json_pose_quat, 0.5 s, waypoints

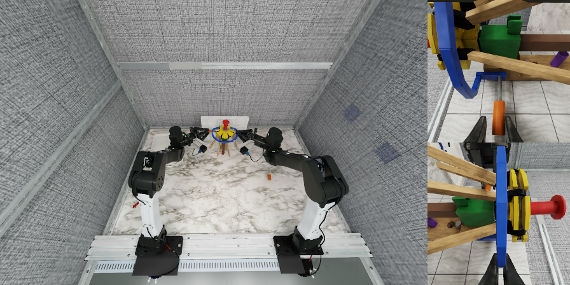R 480 -66 235, 51 86 1, -1 -1 100, 7. L 513 102 209, 49 -87 1, 2 0 -100, 22. Camera -57 67 796, 64 0 -77, 0 -100 0
{"right": {"position": [0.480, -0.066, 0.235], "rotation": [0.187, 0.184, 0.680, 0.685], "gripper": 0.007}, "left": {"position": [0.513, 0.102, 0.209], "rotation": [0.183, -0.171, 0.682, -0.687], "gripper": 0.022}}

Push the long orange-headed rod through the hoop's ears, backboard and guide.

{"right": {"rotation": [0.187, 0.185, 0.680, 0.685], "gripper": 0.000}, "left": {"position": [0.515, 0.104, 0.204], "rotation": [0.182, -0.176, 0.684, -0.684], "gripper": 0.021}}
